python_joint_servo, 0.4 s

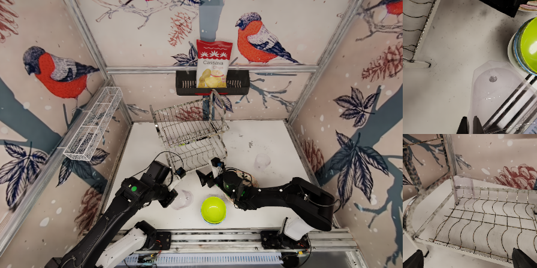R joints 57 94 35 49 17 8, 285 45 167, 75 63 -18, 63 -77 -10, 86. L joints -32 50 54 -69 8 15, 152 184 188, 28 -34 -90, -75 -67 2, 5. Camera -111 62 898, 64 0 -77, -1 -100 -1
right.servo_j([0.999, 1.641, 0.612, 0.850, 0.290, 0.135])
right.gripper.move(0.086)
left.servo_j([-0.559, 0.867, 0.941, -1.200, 0.145, 0.257])
left.gripper.move(0.005)

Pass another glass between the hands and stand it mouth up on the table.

right.servo_j([0.930, 1.904, 0.851, 0.954, 0.169, 0.005])
right.gripper.move(0.085)
left.servo_j([-0.636, 1.005, 0.912, -1.363, 0.033, 0.008])
left.gripper.move(0.000)
